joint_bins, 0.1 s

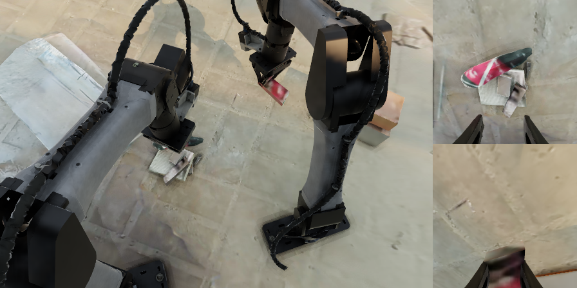R joints -7 121 99 -74 -2 -27, 380 -260 71, -9 4 -100, 34 -94 -6, 33. L joints -37 99 79 -67 1 8, 259 22 115, 4 -5 -100, -70 -71 1, 45. Camera -2 15 697, 36 -13 -92, -31 -95 2

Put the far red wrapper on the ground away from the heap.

128 129 121 138 129 134 0 128 130 124 134 128 130 120
